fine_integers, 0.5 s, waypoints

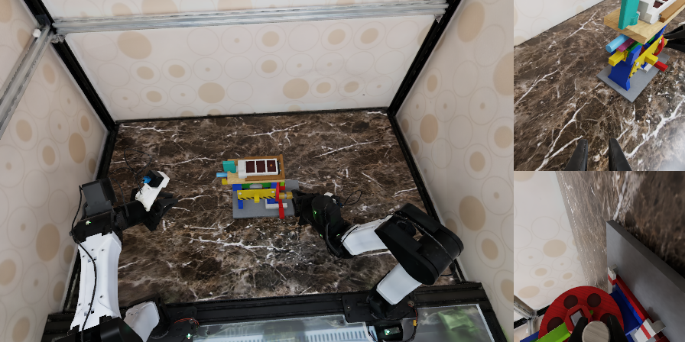R 337 -109 70, 84 36 -40, -46 7 -89, 15. L 278 253 201, 57 -63 -53, -74 -67 0, 19. Camera -113 46 927, 54 -4 -84, -7 -100 0
33676,-10870,7004,-15445,13256,-5904,1519,27847,25257,20142,22351,-9874,12453,1890

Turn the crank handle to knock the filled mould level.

33201,-8457,10033,-15144,12200,-5387,1306,27855,25242,20124,22269,-9948,12506,1891
